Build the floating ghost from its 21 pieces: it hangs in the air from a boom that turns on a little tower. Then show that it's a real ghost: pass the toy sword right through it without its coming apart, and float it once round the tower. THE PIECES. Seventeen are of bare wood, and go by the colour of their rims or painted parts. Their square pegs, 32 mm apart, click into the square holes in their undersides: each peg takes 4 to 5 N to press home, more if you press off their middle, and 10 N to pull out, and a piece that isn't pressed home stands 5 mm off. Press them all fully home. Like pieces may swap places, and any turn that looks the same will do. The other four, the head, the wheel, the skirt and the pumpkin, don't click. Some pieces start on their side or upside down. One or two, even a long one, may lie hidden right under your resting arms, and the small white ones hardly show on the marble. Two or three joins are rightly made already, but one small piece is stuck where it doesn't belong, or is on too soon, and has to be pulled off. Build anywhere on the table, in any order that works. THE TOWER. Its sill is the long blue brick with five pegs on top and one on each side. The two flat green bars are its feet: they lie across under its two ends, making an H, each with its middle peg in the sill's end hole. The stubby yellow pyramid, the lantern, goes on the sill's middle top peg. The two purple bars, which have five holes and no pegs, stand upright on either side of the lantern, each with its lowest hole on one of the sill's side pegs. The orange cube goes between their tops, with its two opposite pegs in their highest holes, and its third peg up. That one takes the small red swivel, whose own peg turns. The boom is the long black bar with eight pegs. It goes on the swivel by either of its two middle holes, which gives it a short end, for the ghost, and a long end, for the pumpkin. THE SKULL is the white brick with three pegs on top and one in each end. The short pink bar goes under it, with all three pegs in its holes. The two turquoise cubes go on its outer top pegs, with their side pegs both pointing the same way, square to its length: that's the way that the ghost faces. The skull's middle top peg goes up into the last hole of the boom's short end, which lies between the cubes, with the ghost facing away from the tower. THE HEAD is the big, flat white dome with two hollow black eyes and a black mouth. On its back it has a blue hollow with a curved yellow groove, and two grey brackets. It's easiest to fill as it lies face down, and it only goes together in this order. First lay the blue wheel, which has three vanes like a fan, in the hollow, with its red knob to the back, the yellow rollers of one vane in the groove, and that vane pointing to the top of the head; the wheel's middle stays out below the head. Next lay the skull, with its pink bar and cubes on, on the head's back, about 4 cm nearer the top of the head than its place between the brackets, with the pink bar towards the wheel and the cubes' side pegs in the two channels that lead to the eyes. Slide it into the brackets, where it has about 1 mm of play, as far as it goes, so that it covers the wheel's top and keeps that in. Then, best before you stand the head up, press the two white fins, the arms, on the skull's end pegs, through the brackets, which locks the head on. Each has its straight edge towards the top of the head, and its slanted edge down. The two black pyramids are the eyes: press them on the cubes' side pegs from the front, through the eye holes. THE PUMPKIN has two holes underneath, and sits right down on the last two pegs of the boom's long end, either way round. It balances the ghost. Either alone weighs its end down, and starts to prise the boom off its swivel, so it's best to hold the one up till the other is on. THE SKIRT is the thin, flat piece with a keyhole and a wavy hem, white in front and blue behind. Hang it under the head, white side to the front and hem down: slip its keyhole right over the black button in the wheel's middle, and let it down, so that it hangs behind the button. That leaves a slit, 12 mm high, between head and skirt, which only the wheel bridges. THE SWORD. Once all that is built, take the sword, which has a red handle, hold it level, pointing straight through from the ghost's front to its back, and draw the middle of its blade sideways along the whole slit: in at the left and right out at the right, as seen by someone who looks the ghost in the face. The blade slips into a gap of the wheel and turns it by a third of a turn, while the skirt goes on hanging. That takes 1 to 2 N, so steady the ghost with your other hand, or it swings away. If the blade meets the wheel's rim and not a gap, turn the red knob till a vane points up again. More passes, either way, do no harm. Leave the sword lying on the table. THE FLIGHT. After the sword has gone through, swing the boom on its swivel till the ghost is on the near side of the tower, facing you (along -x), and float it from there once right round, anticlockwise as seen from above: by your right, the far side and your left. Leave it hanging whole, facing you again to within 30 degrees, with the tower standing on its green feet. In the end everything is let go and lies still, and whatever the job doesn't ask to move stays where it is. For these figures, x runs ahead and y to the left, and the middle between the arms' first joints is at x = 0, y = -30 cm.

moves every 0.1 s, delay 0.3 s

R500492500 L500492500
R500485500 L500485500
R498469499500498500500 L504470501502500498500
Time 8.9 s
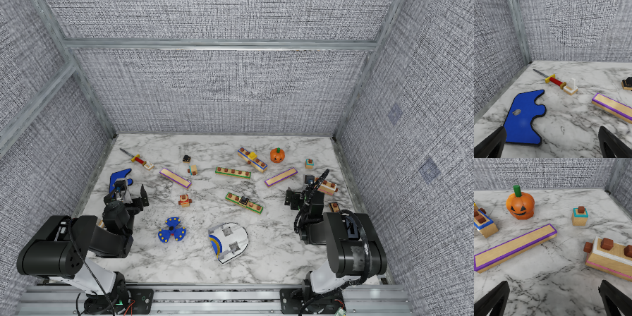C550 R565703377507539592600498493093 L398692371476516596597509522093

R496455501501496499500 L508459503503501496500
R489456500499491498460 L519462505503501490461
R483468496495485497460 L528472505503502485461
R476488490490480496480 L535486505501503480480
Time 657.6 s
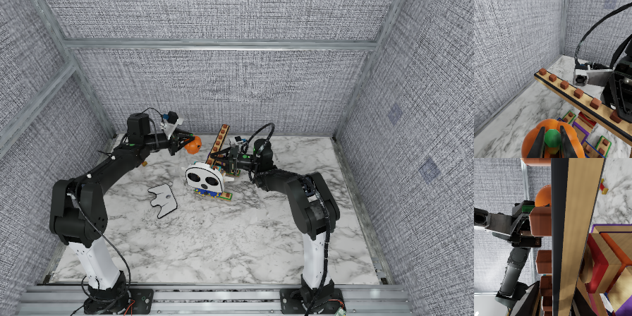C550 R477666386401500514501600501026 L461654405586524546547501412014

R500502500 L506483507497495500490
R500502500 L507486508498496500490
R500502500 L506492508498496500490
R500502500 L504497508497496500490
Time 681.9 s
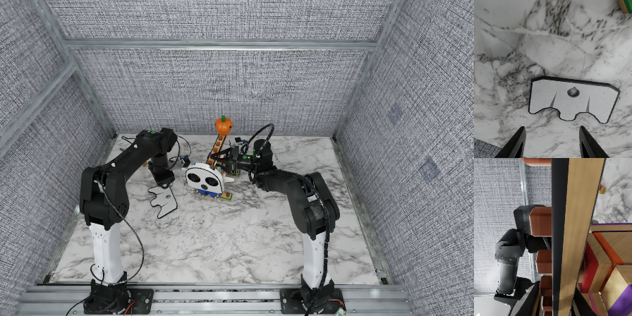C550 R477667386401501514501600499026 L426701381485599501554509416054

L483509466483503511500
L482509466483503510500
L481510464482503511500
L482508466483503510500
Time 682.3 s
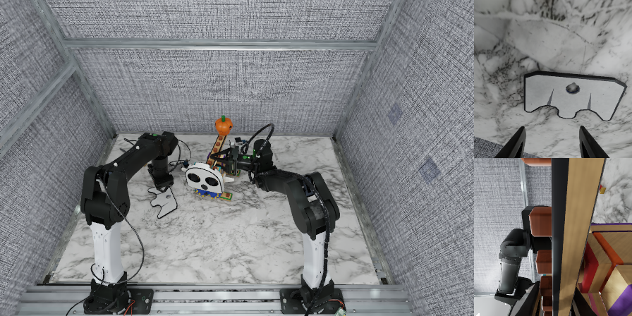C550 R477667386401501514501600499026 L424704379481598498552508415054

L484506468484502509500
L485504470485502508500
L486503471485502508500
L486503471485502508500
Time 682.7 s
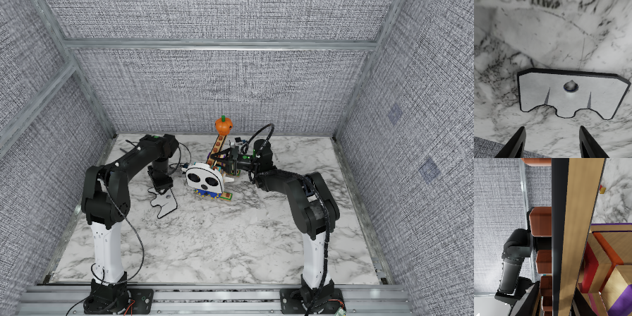C550 R477667386401501514501600499026 L423705377478597495551507414054

L486503471485502508500
L486503471485501508500
L486502471486501508500
L487502472487501507500
L489500474487501506500
L489499475488501505500
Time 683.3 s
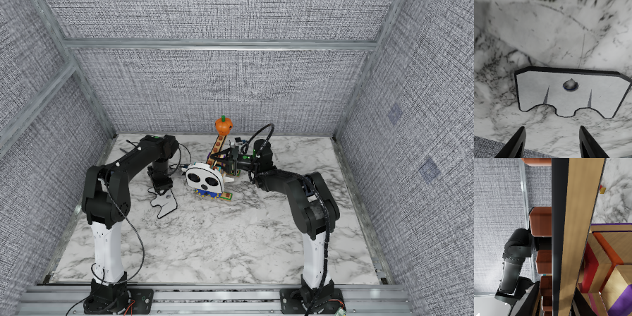C550 R477667386401501514501600499026 L422706377476597494550507414054

L490498476488501505500
L490498476489501505500
L489500476489501505500
L488501476488500505500
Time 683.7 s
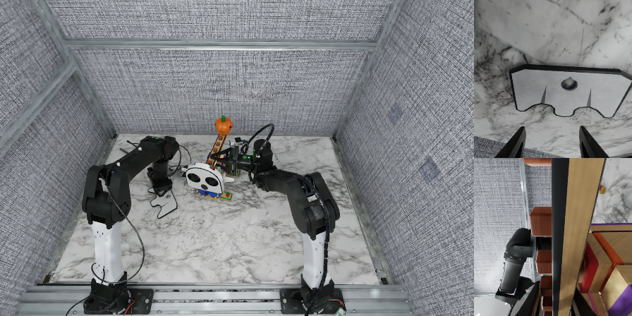C550 R477667386401501514501600500026 L422707376475597492550506413054

L487501476489500505500
L487502477489500504500
L488502477489500504500
L488500478490500504500
L489499479490500504500
L489499479490500504500
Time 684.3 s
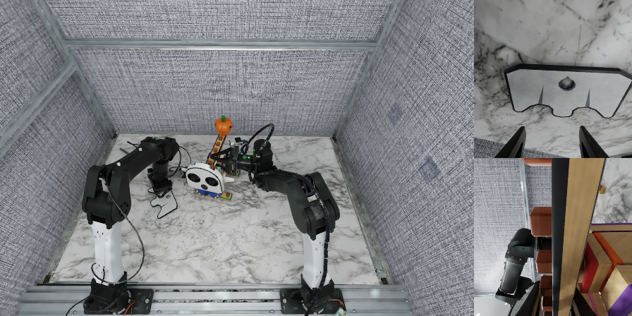C550 R477667386401501514501600500026 L422707375475596491549505413054

L489498479490500504500
L489498479490500504500
L489498479490500504500
L489498479490500504500
L488498479490500504500
L489498480490500504500
L490498482491500504500
L492498484492500503500
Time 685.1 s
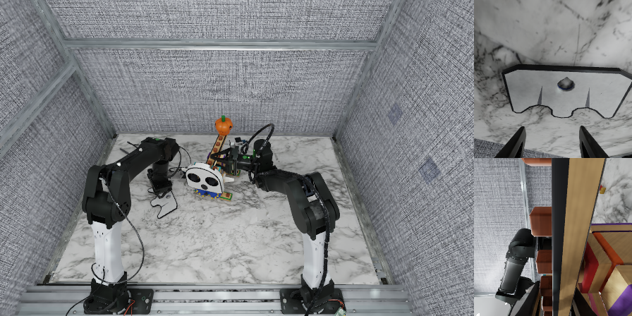C550 R477667386401501514501600500026 L421708374475596491549504413054

L493498485493500503500
L494498485493500503500
L493498485493499503500
L493498485493499503500
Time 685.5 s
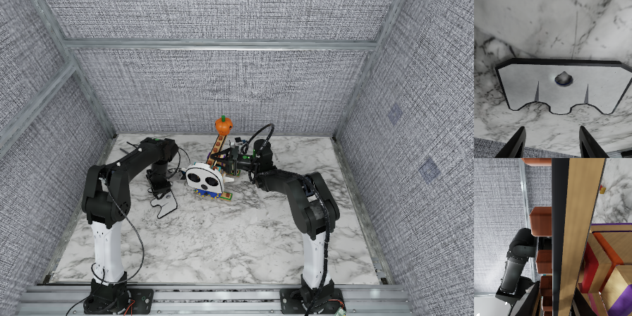C550 R477667386401501514501600500026 L420708373474596489549503413054

L494498485493499503500
L494498485493499503500
L494498485493500503500
L494499485493500503500
L494499486493500503500
L494498486493499503500
L494498486493499503500
L494498486493499503500
L494498486493500502500
L494498486494500502500
L495499488494500502500
L495499489495499502500
L495499489495499502500
L495499490495500502500
L495499490495500502500
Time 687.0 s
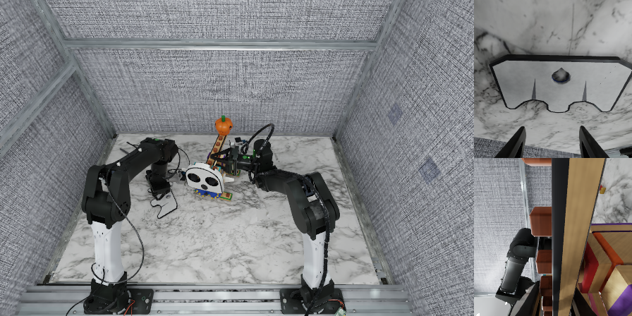C550 R477667386401501514501600500026 L420708372473595487549502413054

L495499489495500502500
L495499489495499502500
L496499489495499502500
L496499489495500502500
L496499489495500502500
L495499490495500502500
L495499490495499502500
L493506488495499502500
L491513487495499502500
L492513488495500502500
L492512492497500501500
L494510495
L493512493
L494510494
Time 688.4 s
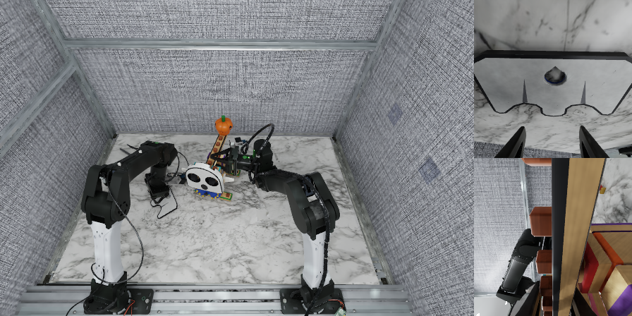C550 R477667386401501514501600500026 L418711370472595485549500413054

L494509495
L495506495
L495507494
L495507493497500501500
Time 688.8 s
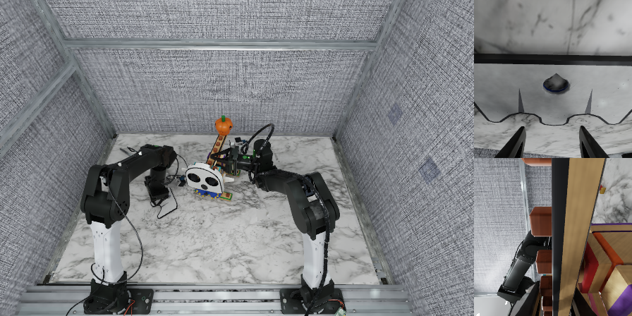C550 R477667386401501514501600500026 L417714369473595485549500413054

L495507493497500501500
L495505494497500502500
L496503494497500502500
L496502493497500501500
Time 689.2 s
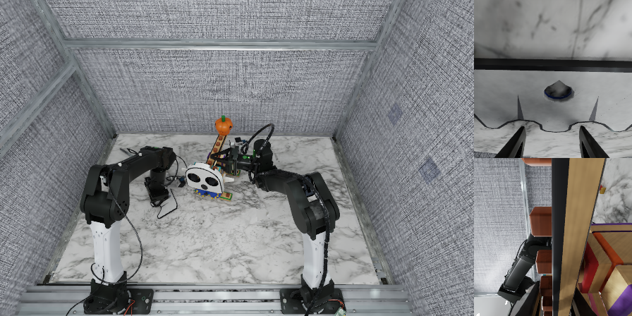C550 R477667386401501514501600500026 L417716369473595485549501413054

L496502493497500501500
L496502493496500501500
L497501493496500501500
L497500493497500501500
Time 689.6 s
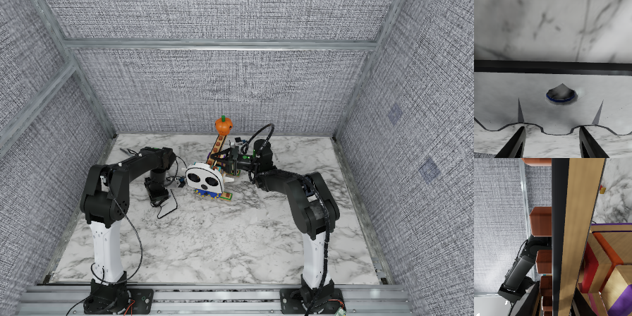C550 R477667386401501514501600500026 L417717370473595486549501413054

L497500493497500501500
L498500496498500501500
L499500498500500501500
L498500497
L497500495
L497499493
L497498493498500501500
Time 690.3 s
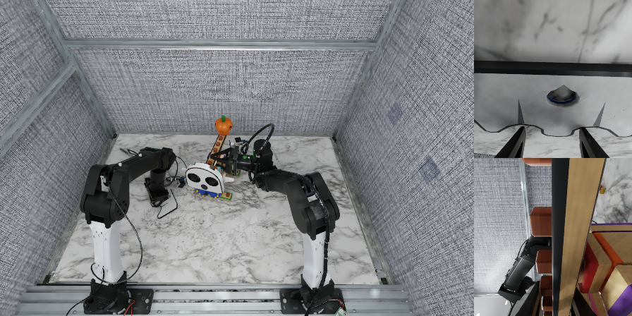C550 R477667386401501514501600500026 L416717370473595486549502413054

L497498493
L498498493
L498498493
L498498493
L498498493
L498498493
L498498493
L498498493
L498498494
L499498495
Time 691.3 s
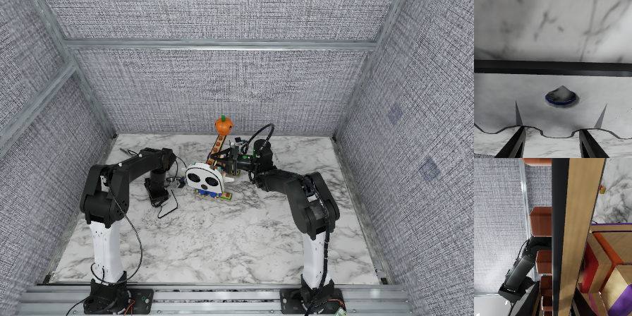C550 R477667386401501514501600500026 L416718370472595487549502413054

L499498496
L499498496499500500460
L499498496498500500460
L500498498500500500466
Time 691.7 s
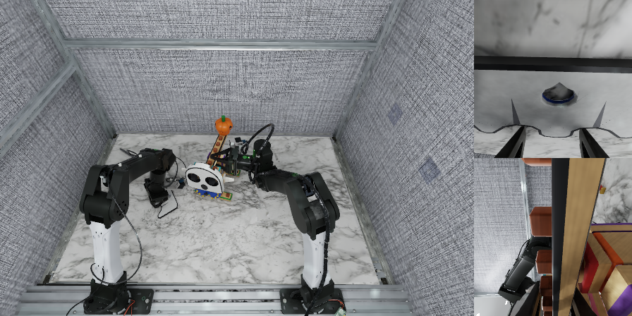C550 R477667386401501514501600500026 L416718369472595486549502413054

L500498499500500500468
L500498499500500500468
L501498499500500499468
L501498499
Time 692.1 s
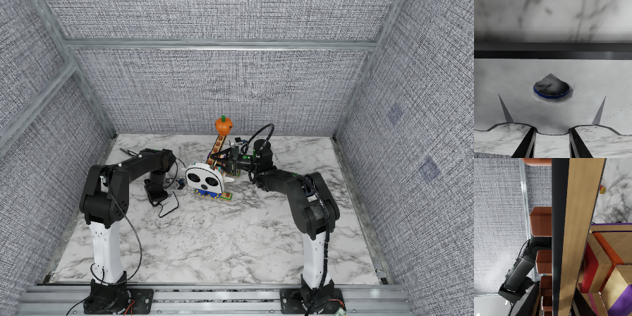C550 R477667386401501514501600500026 L416718368471595485549501413033

L501498499
L501498499
L501498499
L501498499
L501498499
L501498499
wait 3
L500492500
L500486499
L499478489503500501490
L498471480507500501490
L498473468511499502490
L499480466515498502490
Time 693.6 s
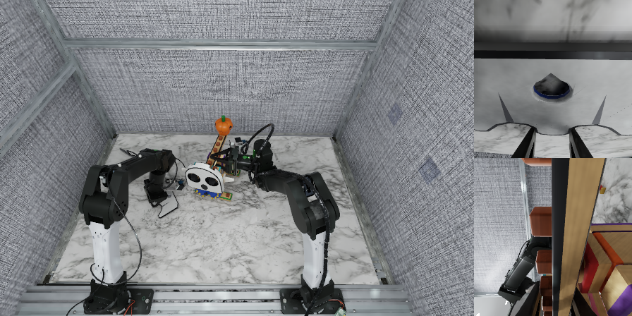C550 R477667386401501514501600500026 L415717367471594484549501413033

L501488469518498502490
L503492473521497502490
L505492476525496502490
L505492485523495501490
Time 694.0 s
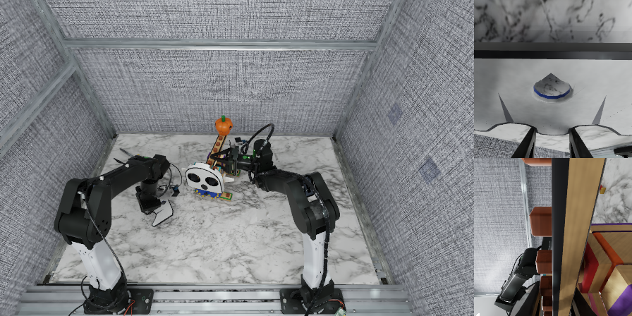C550 R477667386401501514501600500026 L414709353471595491549506413033

L508491486526494499490
L510491486528492498490
L513491482530491496490
L516489484531490494490
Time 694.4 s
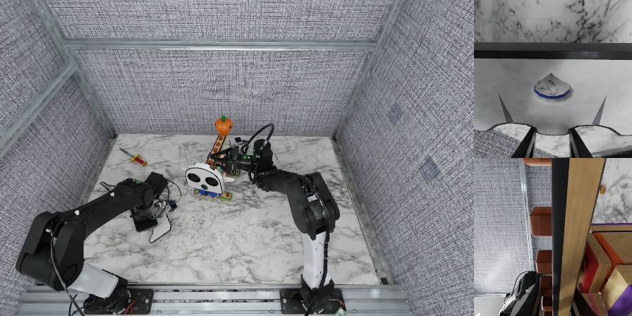C550 R477667386401501514501600500026 L416707339471595507549521415033

L517488490531488491490
L518489493530487490490
L520489497529486487490
L521489500529486486490
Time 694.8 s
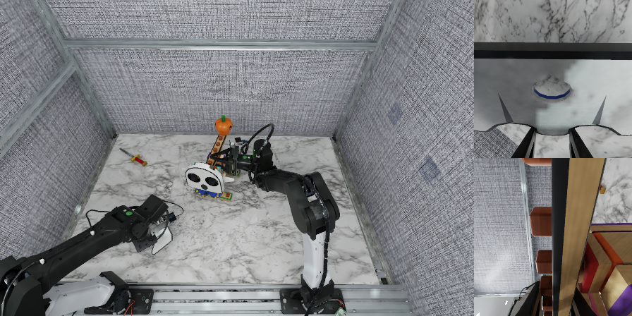C550 R477667386401501514501600500026 L420705328475592530551539423033

L522488504528485483490
L525488508528484481490
L528487513528484479490
L531486517528485476490
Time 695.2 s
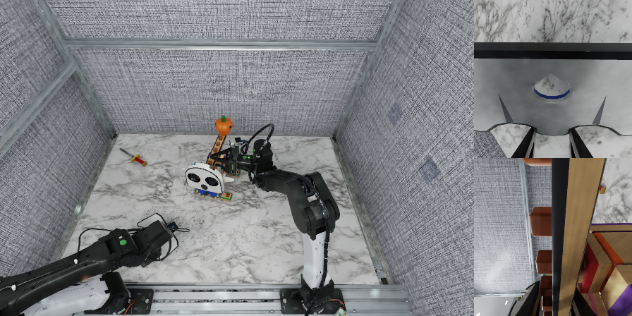C550 R477667386401501514501600500026 L427704322484585550558549435033

L534486521527486474490
L537486524526487473490
L541485527525489471490
L545484530524490470490
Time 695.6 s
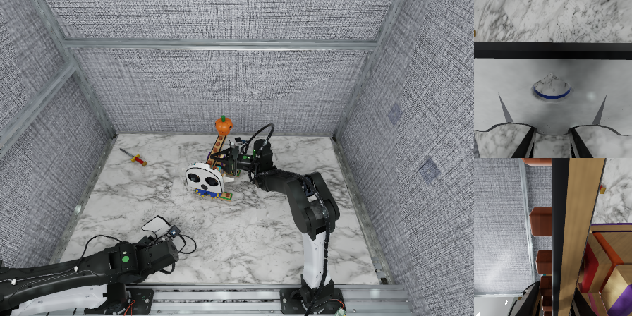C550 R477667386401501514501600500026 L434703322493575565571550450033

L548483534523491468490
L551482537523492467490
L552481539521494466490
L551479542520494467490
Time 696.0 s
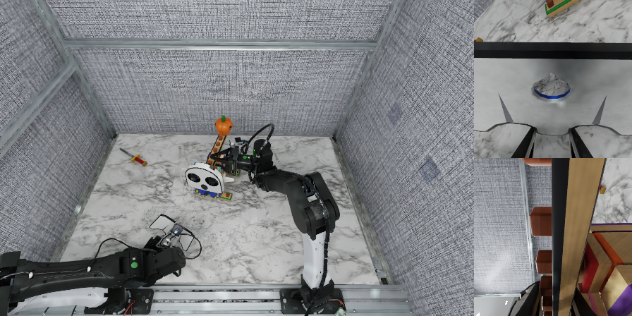C550 R477667386401501514501600500026 L442704327502564576583542463033

L544474536518495470490
L544473536517497472490
L541475535515498474490
L534479530512498478490
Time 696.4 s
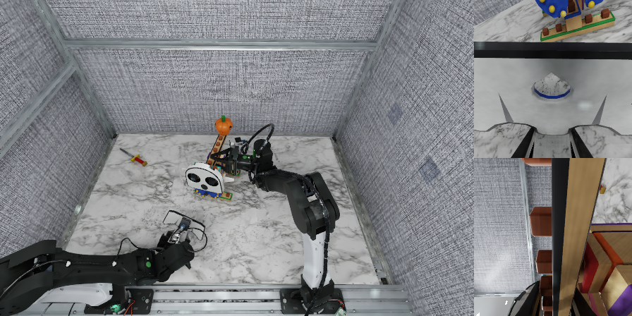C550 R477667386401501514501600500026 L453707335510554584592528472033

L533479528510500480490
L533475527510500480490
L532477527509500482490
L528477522509500484490
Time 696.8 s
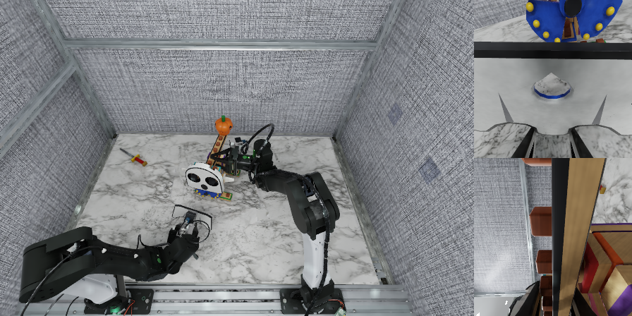C550 R477667386401501514501600500026 L460707343514546588595517476033

L525479519508500486490
L522481518507500487490
L521484519507500489490
L519485519507500489490
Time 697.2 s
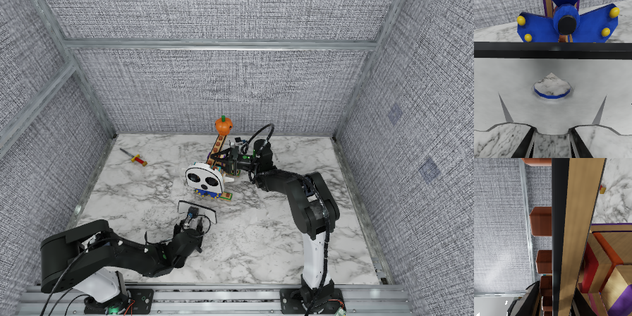C550 R477667386401501514501600500026 L464707348517542589597510476033

L519485517507500490490
L518484517507500490490
L518483517507500490490
L517483515506500490490
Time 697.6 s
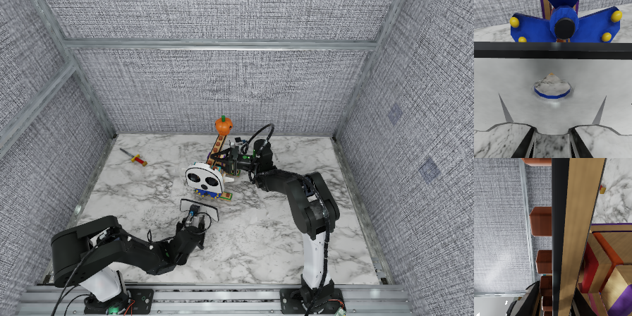C550 R477667386401501514501600500026 L465708350518541589597508476033

L516483512506500491490
L515482511506500491490
L515482510506500491490
L514483510506499491490
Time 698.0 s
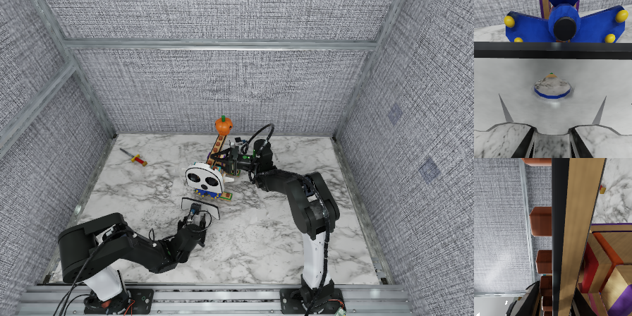C550 R477667386401501514501600500026 L466708352519541589597507476033

L514482511506499491490
L514482511506499491490
L514482511506499491490
L514483510506499492490
L513483510506499492490
L511484509506499492490
L509487507505499493490
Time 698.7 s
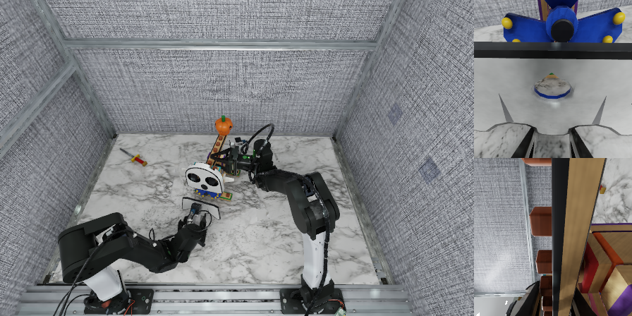C550 R477667386401501514501600500026 L467708352520540589597507476033

L508488507505499494490
L508488507505499494490
L508488507505499494490
L508488507505499494490
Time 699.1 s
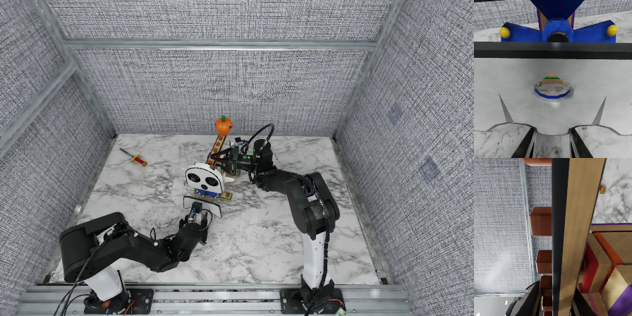C550 R477667386401501514501600500026 L468707353520539590597505476033

L508488507505499494490
L507488506505499494490
L507488506504499494490
L507488506504499495490
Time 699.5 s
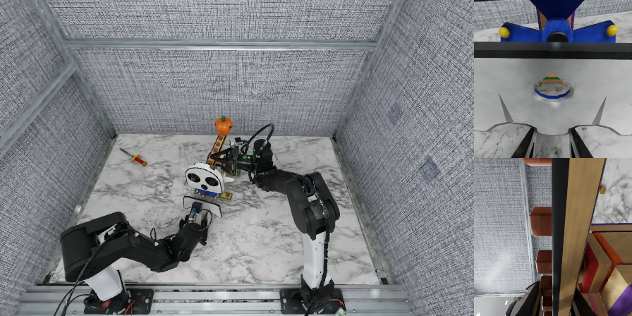C550 R477667386401501514501600500026 L468707353521539590597505476033

L507488506504499495490
L507488506504499495490
L507488506504499495490
L507488506504499495490
L506489506504499495490
L504492504503499496490
L502496503502499498490
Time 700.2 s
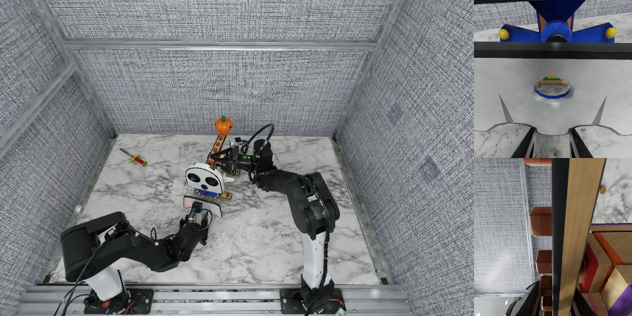C550 R477667386401501514501600500026 L469706353521538590597504476033

L500498502
L500498502
L500498502
L501499505
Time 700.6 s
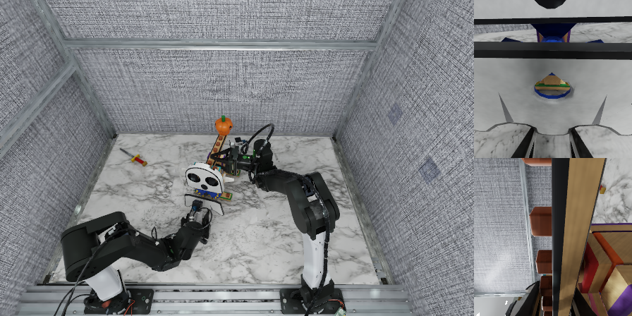C550 R477667386401501514501600500026 L470704354522535591597501476033

L502500507500500499490
L502501509
L503501509
L505502508498502499490
L507502508498502499490
L506502505
L504505502
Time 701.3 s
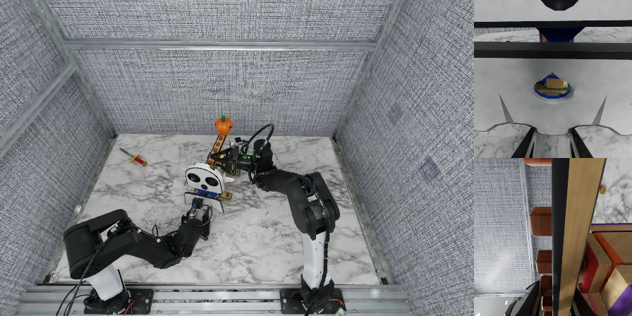C550 R477667386401501514501600500026 L470705357521535591597501477033

L501506499498502501490
L501506499
L500505499
L500505499
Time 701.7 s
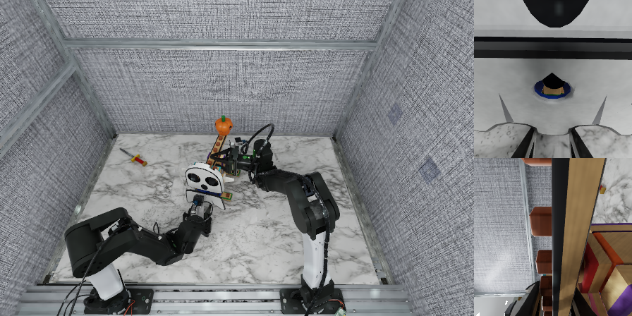C550 R477667386401501514501600500026 L471704359522535591597499477033

L500505499
L500505499
L500505499
L500505499
L500504499
L500503499
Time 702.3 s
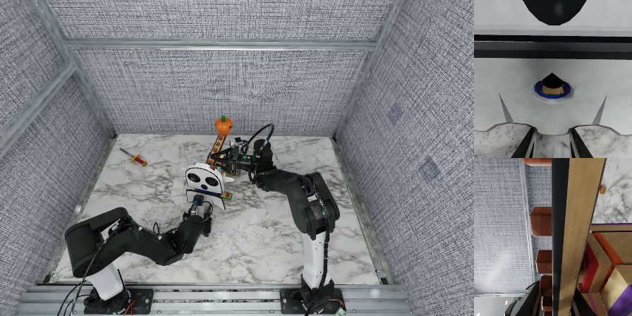C550 R477667386401501514501600500026 L471704359523535591597499476033

L499502499
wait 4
L500501501
L501502502
L501502504
L502502504500499500490
L502500504
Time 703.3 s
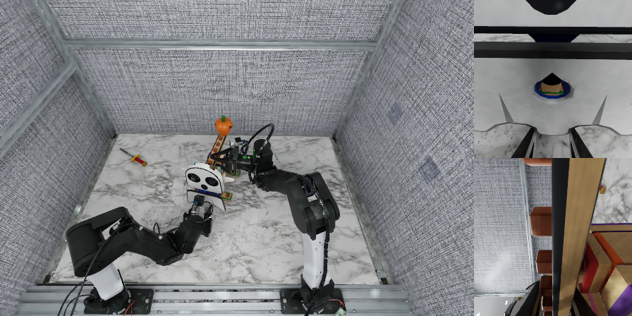C550 R477667386401501514501600500026 L471705359523536590597499476033

L503497504
L502496503
L502495503
L503495503
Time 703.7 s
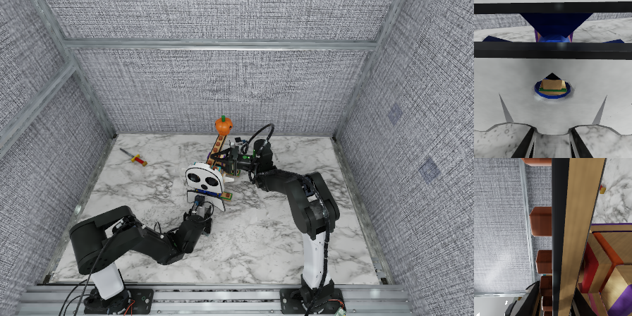C550 R477667386401501514501600500026 L471707359522538590597501476033

L503495503
L503495503
L502495503
L502496502
L502496502
L502496502
L502497502
L502497502
L502497502
L501496502
L501496502
L501497501
L501497501
L501497501
L501497501
L501497501
L501497501
L501497501
L501498501
L500498500
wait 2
L500498501
L501498501
L501498502
L501497503
L500498504
L500500505500499500490
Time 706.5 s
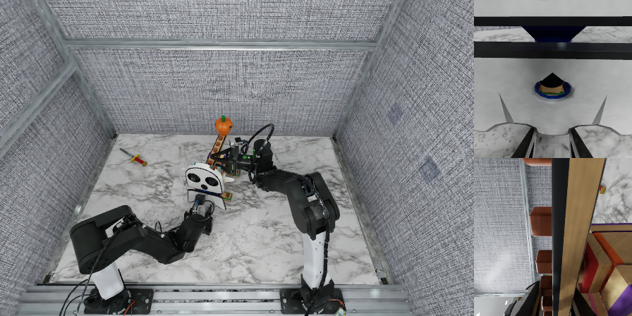C550 R477667386401501514501600500026 L472706360522537590597500476033

L500501506
L501502506500499500490
L501501504
L500501502
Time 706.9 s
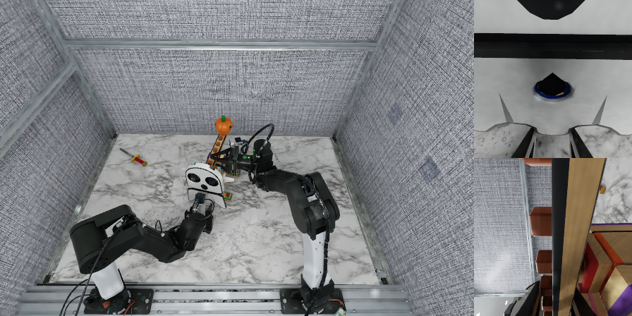C550 R477667386401501514501600500026 L472705361522536591597499477033

hold
hold
L500500503
L501499504
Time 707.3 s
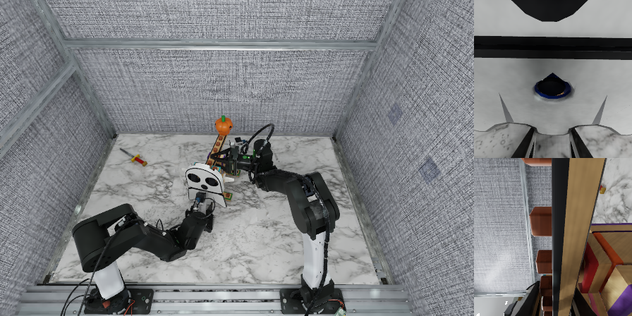C550 R477667386401501514501600500026 L472705362521536591597499477033

L501500506
L501500507
L501500506
R499500498 L501500504
R499500497 L501500503
R499500497 L501500503
R499500497 L501500503
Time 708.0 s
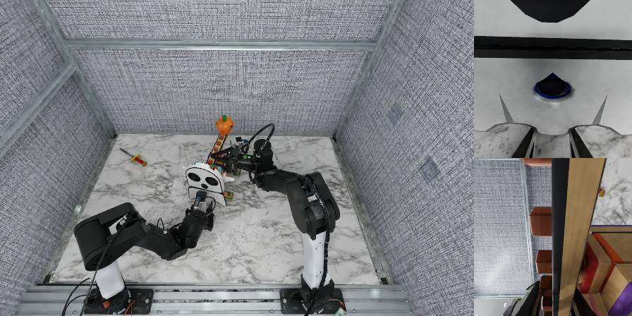C550 R478667387401501516501600500026 L472706363521536591598499478033

R499500497 L501499503
R499500498 L502499501
hold
hold
